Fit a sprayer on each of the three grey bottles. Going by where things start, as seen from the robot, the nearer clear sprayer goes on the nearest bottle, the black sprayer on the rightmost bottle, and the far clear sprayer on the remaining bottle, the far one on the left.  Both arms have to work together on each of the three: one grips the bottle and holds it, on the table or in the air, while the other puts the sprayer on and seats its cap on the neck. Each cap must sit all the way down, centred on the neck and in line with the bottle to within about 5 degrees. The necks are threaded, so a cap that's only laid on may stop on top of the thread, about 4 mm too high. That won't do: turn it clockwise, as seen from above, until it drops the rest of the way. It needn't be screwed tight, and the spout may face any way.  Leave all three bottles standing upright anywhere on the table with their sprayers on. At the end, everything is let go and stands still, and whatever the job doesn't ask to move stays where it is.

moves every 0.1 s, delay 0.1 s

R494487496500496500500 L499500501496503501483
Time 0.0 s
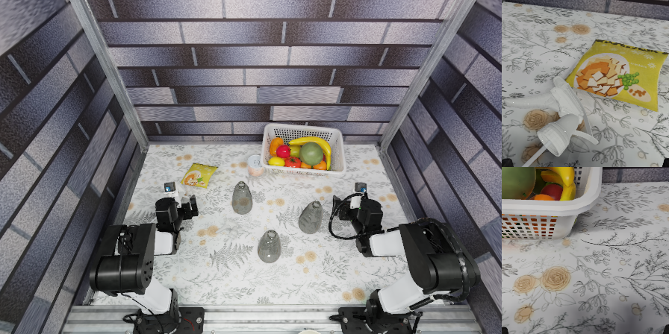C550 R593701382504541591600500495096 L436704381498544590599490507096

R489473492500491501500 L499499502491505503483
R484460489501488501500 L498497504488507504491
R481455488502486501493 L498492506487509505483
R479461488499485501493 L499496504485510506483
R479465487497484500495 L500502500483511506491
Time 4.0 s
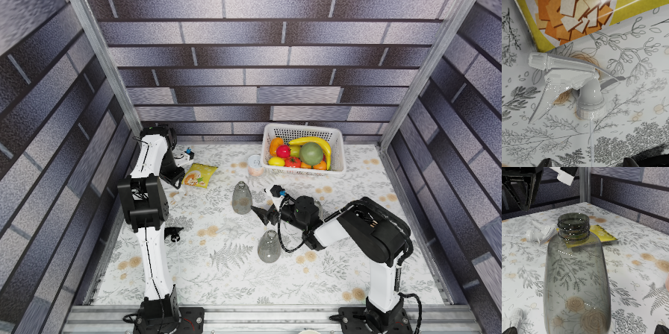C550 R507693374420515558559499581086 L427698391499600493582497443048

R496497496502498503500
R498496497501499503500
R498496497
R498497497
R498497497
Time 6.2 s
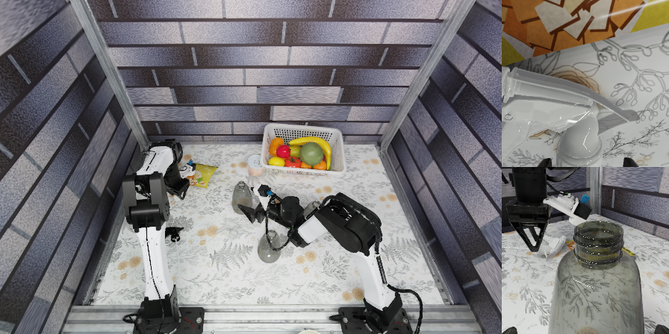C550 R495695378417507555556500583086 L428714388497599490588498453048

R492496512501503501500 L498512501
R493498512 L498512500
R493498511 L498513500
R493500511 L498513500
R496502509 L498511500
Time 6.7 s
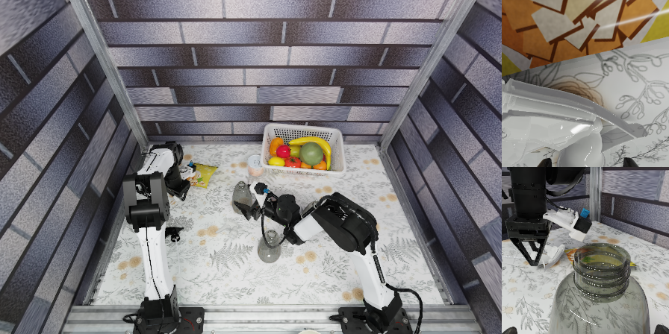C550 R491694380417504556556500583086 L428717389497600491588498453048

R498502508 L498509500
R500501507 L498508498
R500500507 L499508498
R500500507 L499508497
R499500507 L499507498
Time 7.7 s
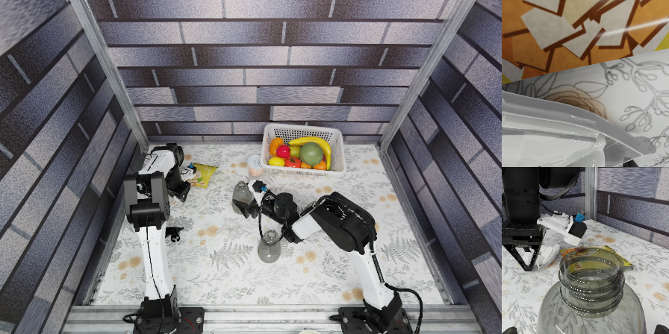C550 R491694382419506558558500582086 L428719388497599490588498453048

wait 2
R501500500
R501499501
R501499500501499501460 L500500500500500500460
R501499501501499501460 L500500500500500500460
R501499500501499501460 L500500500500500500471
R501499500501499500460 L500500500500500500470
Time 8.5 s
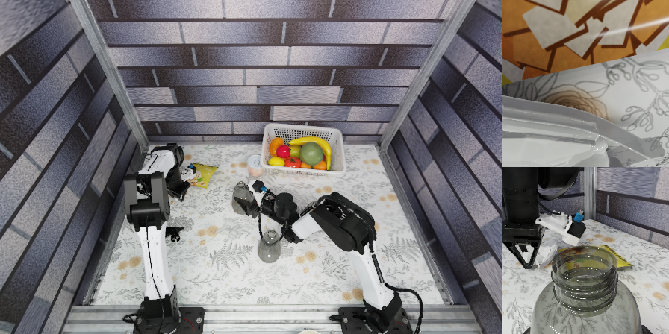C550 R491694382419506558558500581062 L427719388497599490588498453031

R501499500501499500460 L501499500501500500470
R501499500500499500460
R502482495 L503477499501500499490
R505465491 L505454499502500498490
R510447482 L513436492506501495490
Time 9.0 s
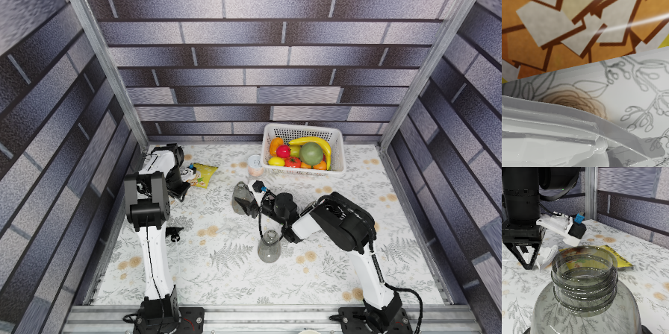C550 R491694382418506557558500582062 L428719388497599489588498453031

R514431475502499501490 L520424486511502492490
R517427470502499502490 L529419475514504488490
R516434466501498500490 L534422470515505486490
R516444462499497498490 L538431467516506484490
R517449462498498497490 L540437466516507483490
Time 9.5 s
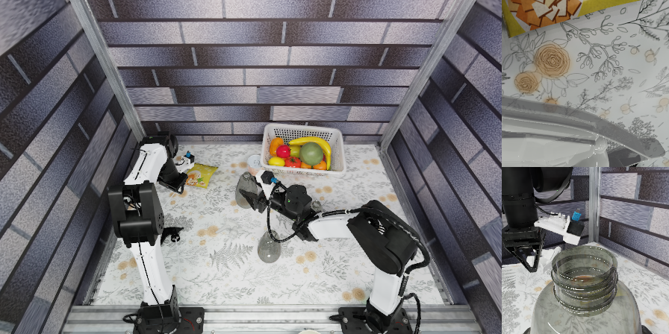C550 R497665372417502556556499583062 L435692380508600504588495452031

R519453460497498497490 L541439466517508483490
R519456459497498496490 L541437469518509483490
R517470460497498496490 L538442472517508484490
R515483463496498495490 L534449475515508485490
R514494466496499495490 L531456476513507486490
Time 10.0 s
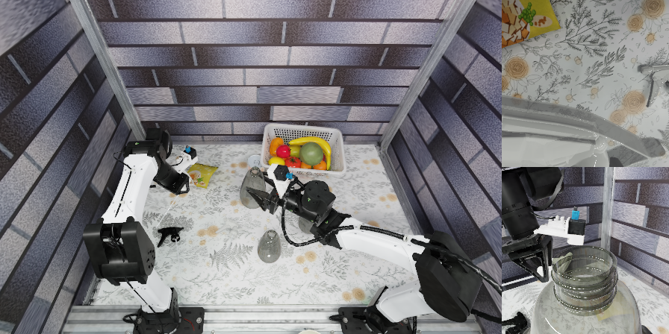C550 R502645359415500553553499585062 L447673369524595521583491446031

R512502476496500495490 L523469483509506489490
R513501473498501496490 L524468483509505490490
R514499469499501497490 L525465481510505489490
R515497462 L528459477512506488490
R514494472501501499490 L522464481511505490490
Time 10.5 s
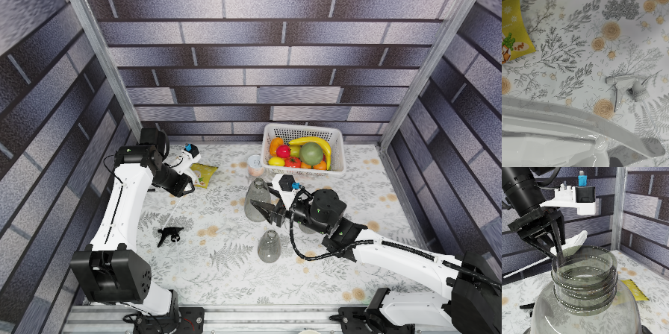C550 R505644345413505549549501587062 L455660362537588529579487440031

R515498472501501499490 L523464480511504490490
R516504470 L525464480511504489490
R517508460500500498490 L528460477512505487490
R515503471 L522465482511504489490
R517502474 L523465482511504489490
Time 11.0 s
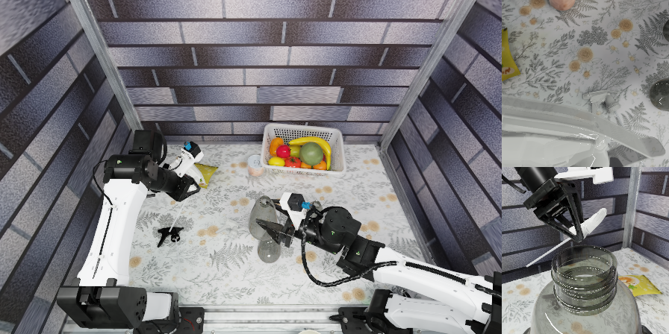C550 R508643332411505546546501589062 L462650355546581537576486436031

R518505472500502499490 L526464482511505489490
R521508463 L530459479513506488490
R518505475 L524464484513504489490
R513504490501504498490 L524461485514504489490
R508507502500505497490 L526460485515504488490
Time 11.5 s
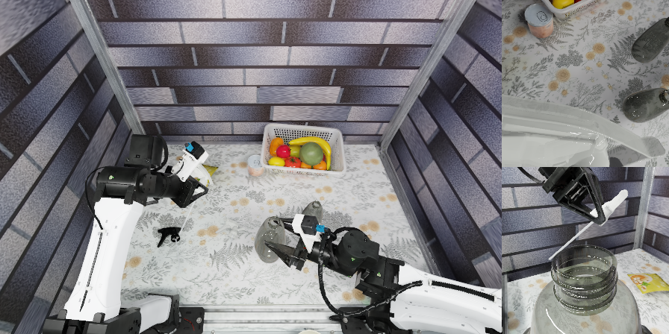C550 R513642319410503544544501590062 L470640348556572542572485432031

R507508503500504497490 L530457483516505487490
R506505501 L523463487514503489490
R505503500 L523462487514503488490
R505502500 L525461487514503488490
R503499499 L529457484516503487490
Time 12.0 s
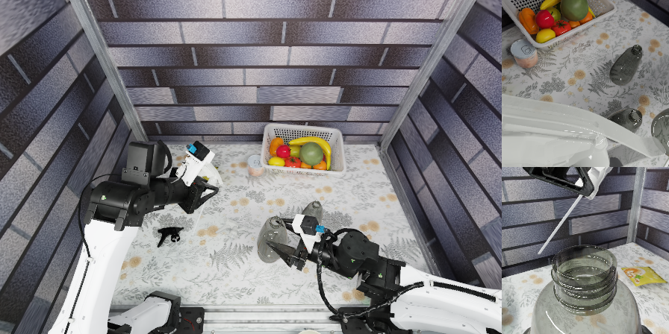C550 R514645320412506547547500588062 L480630341566560545566484426031

R502499499 L520462489515501489490
L518460490515500489490
L519459491516499488490
L525455487517501487490
L516460491515499488490
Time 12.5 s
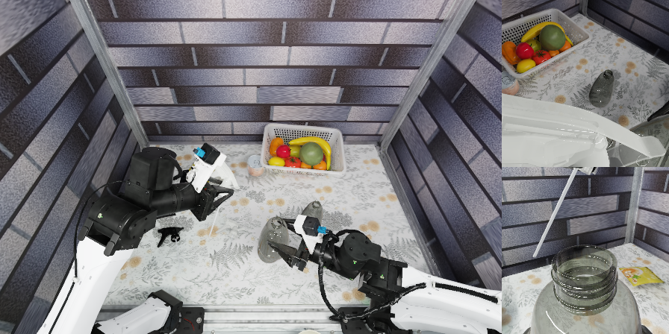C550 R515644320412505547547500588062 L490622335573550547560486422031

L514456492516498487490
L517454491516498486490
L523450486518500485490
L514456491515498486490
L512453493515496485490
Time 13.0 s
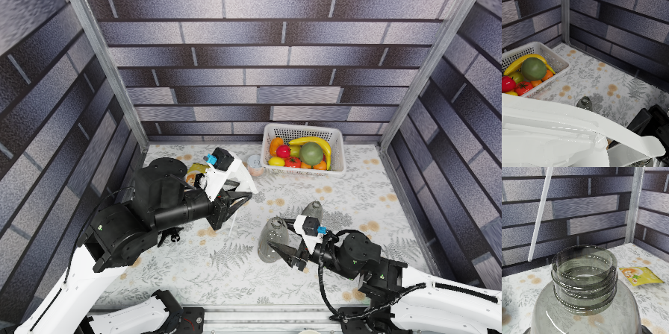C550 R515645320412505547547499588062 L502612327581535547553490416031

L514451492515496484490
L520447485517499483490
L520445488517498482490
L516446493516497482490
L514450496514496483490
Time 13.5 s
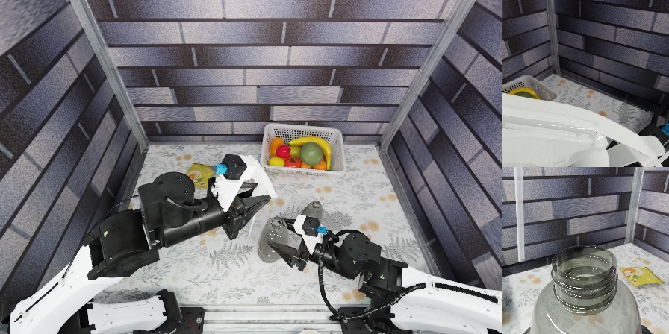C550 R515644320412505547547499588062 L511602320586520548549495413031

L510453497512496484490
L506458499511497485490
L503463503510497487490
L500464503509498487490
L501469501508499489490
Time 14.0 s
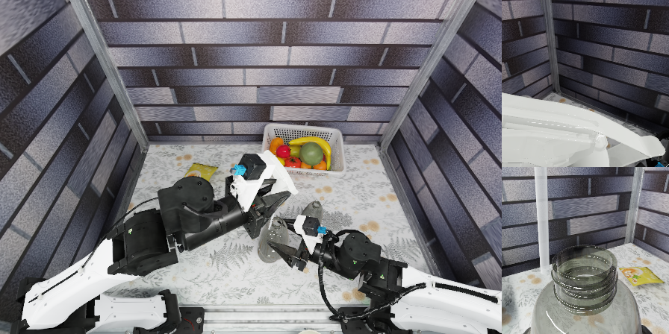C550 R515645320412505547547499588062 L518598321586513550551497414031

L503473501507499490490
L503475500507500491490
L503476500507500491490
L501477499506500492490
L499478498506500492490
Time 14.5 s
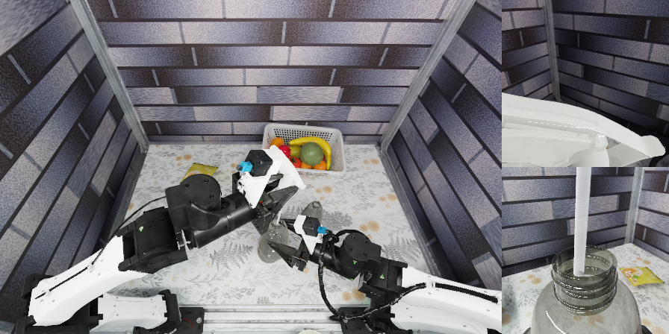C550 R515645320412505547547499588062 L522597322586509551551497414031

L496478497506500493490
L495478497506500493490
L494479497505500493490
L494479497505500493490
L494481497504500494490
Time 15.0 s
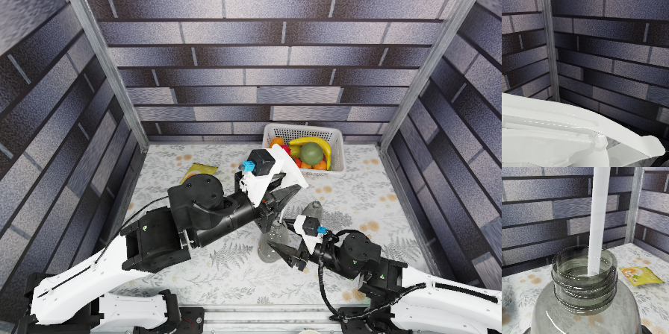C550 R515645320412505547547499588062 L523595322586506551551498414031

L494484498503500495490
L495489498502500496490
L496492499
L498496499
hold
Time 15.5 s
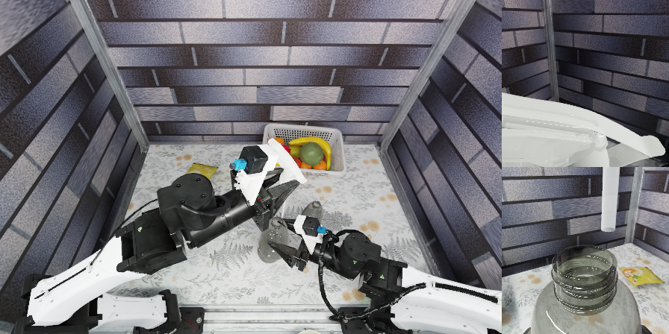C550 R515645320412505547547499588062 L521591322586500551551498414031

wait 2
L499503500500500502490
L498504499
R500500500499500501490 L496505498499500503490
L495507498499500504490
L496518498499500504490
L497528498
R500498500 L499542499
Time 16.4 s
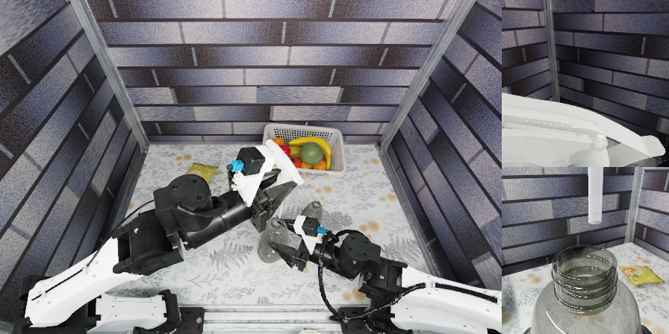C550 R515645320412506547547499588062 L519594321586502551551499414031

R500498500 L502548501
L503536501
L502531501
L501525500501500497490
L500527500501500497490
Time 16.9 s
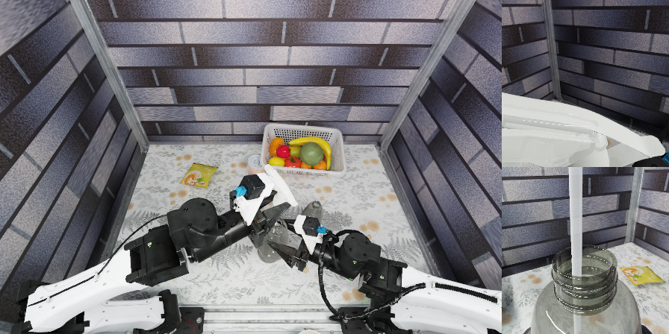C550 R515645320412505547547500588062 L519610321586506551551500414031

L501519500
L501515500
L501513500
L501515500
L501515500
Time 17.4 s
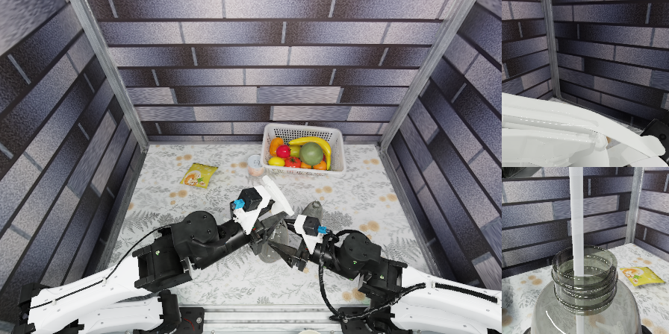C550 R515644320412505547547500588062 L519618321586504551551499414031

L501513500
L501512500
L501512500
L501513500
L501513500
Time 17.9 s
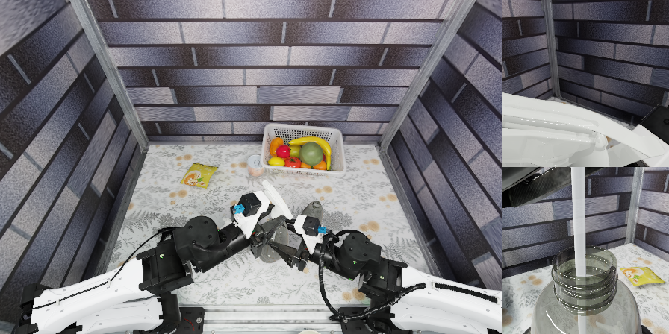C550 R515644320412505547547500588062 L519622321586503551551499414031

L500510500
L500507500
L500505500
L500505500
L501506500
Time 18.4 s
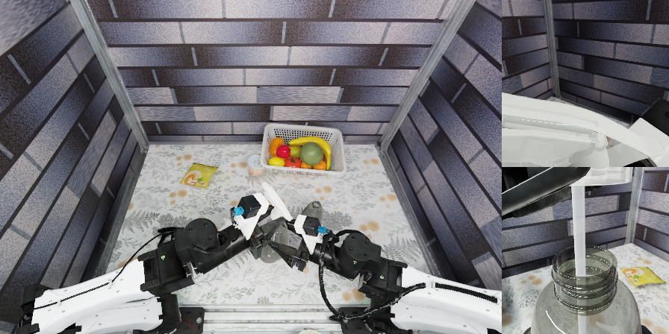C550 R515644320412505547547500588062 L519623321586502551551499414031

L501506500
L501504500
L500502500
hold
hold
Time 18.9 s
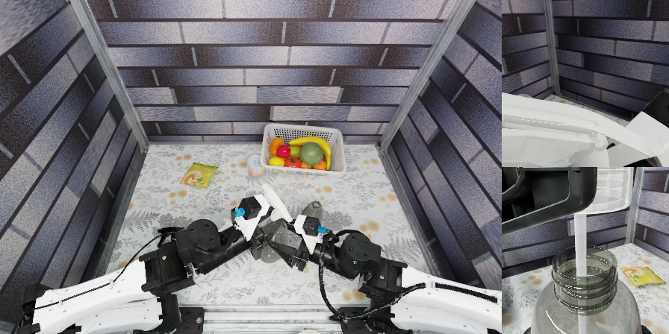C550 R515644320412505547547500588062 L519624321586503551551499414031

L501506500
L501511501
L501510500
L501509500
L500506500
L500507500
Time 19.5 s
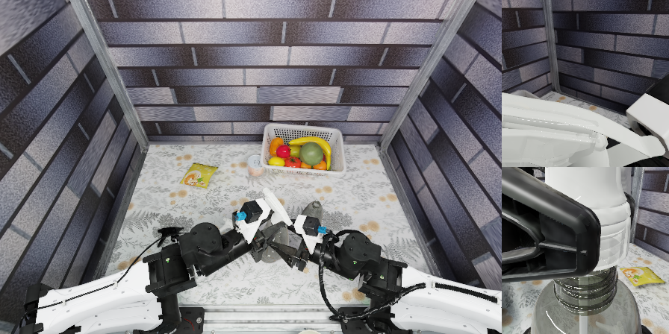C550 R515644320412505547547500588062 L520629321586504551551499414031

L500504500
L500503500
L500504500
L500507500
L500508500
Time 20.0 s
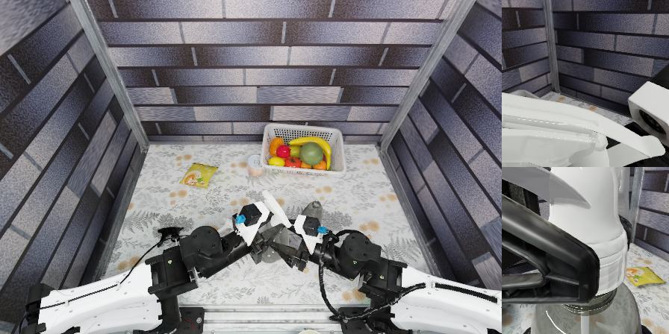C550 R515645320412505547547500588062 L520631321586502551551499414031

L500508500
L500507500
L500507501
L500507501
L501507500
L500507500
L500507501
L500507501
L501506500
L501506500
L501506500
R500498500 L501506500
R500498500 L501505500
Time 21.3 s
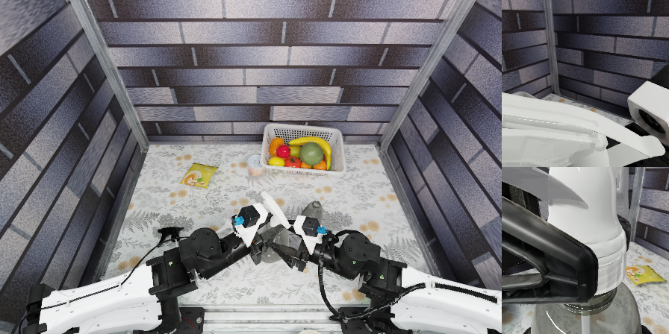C550 R515645320412506547547500588062 L519631321586501551551499414031

R500497500 L501505501
R500497500 L501504500
R500497500 L500504500
R500497500 L500503500
R500496500 L500503500
R500496500 L501503500
R500497500 L500503500
R500496500 L500502500
R500496500
R500496500 L500502500
R500497501
R500496501
R500497501
R500497501
R500497501 L500497500
R500497501 L500493500
R500497501 L500491500
R500496500500494502490 L500490500500506500490
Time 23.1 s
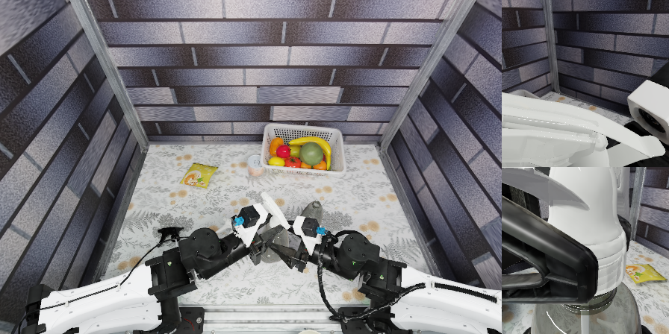C550 R514646320412507547547500588062 L519632321586503551551499414031

R500496500500487502490 L500490499501513499490
R500497499500487501490 L501493498501513498490
R499496497500490501490 L501496496501511498490
R499494494500493502490 L502499493501508498490
R499494495501494502490 L502503495501506498490
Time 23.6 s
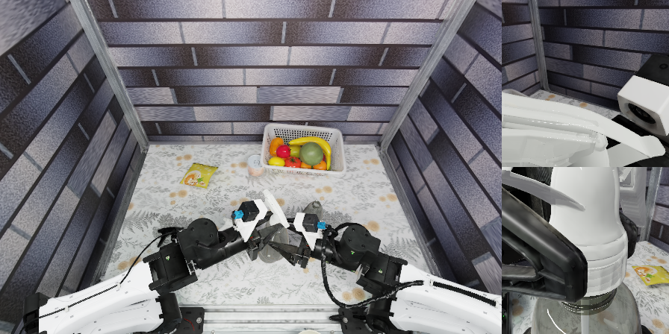C550 R514646320408507538538501592062 L519632322590505542543499409031

R500494496501496502490 L502502496501505499490
R500494498501492502490 L502500497501509499490
R501494499501488502490 L501499498501514499490
R500494499501484502490 L502499497501519499490
R500493497501481502490 L502498495501522499490
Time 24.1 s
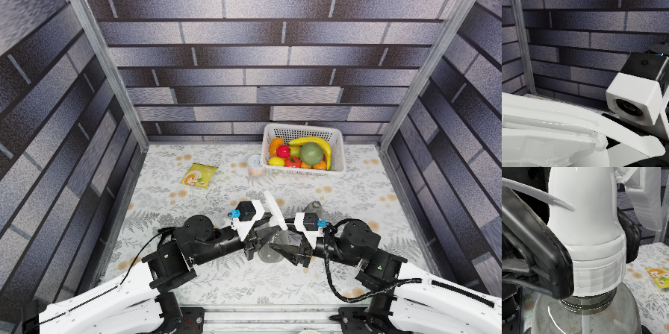C550 R514648320404508527527503596062 L519634322595504531531498405031

R499489494501479503490 L502495491501524498490
R499486492502478504490 L502493489501525498490
R499484490503477504490 L502491487502526498490
R500484490504477504490 L502489486502526497490
R500485490504482504490 L502490487502520498490
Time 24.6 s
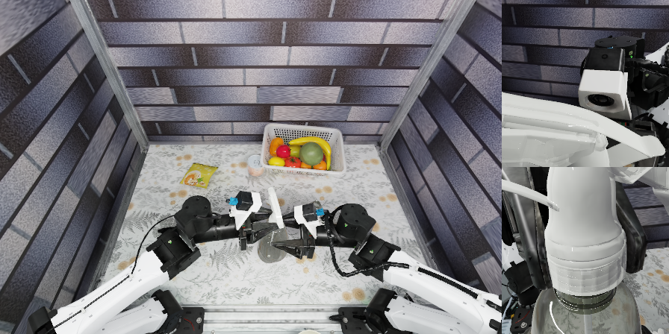C550 R514648321400508505506506600062 L519634322600504509509497400031

R500488490503488503490 L501493486502515498490
R500489491503492503490 L501494487501510499490
R499490494502495502490 L501497491501507499490
R499491497502497502490 L501498494500505500490
R499491498502498502490 L501498496500504500490
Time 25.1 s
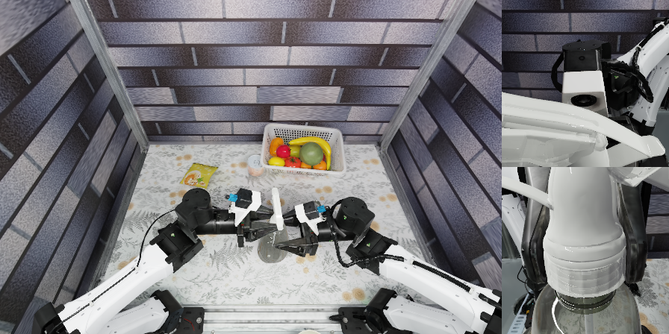C550 R515646319400506496496504600062 L520632320600502498498499400031

R500493499 L501499497500503500490
R500495500 L500501498
R500497501
R500497501
R500498501 L500502501
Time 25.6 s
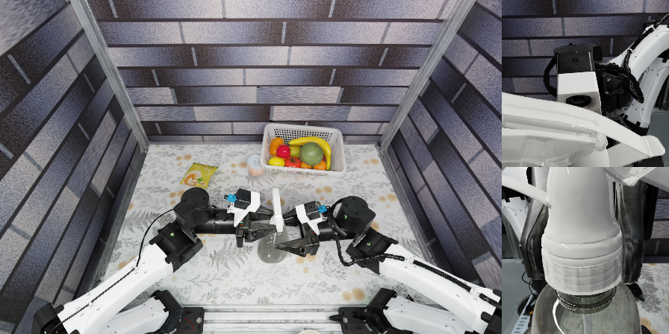C550 R514645318400505494494503600062 L520631319600501496496500400031

R500498501 L500502501
R500498501 L500502500
R500498501
R500498501 L500502500
R500498501 L501503501
R500498501 L501503501
R500498501 L500502501
R500498501
R500498501500504500490 L500497501499497501490
R500498502500506500490 L500493501499494501490
R500499501500506500490 L500493501499494501490
R501500500500511500490 L501496501499488501490
R501502500499516499490 L501498502499482501490
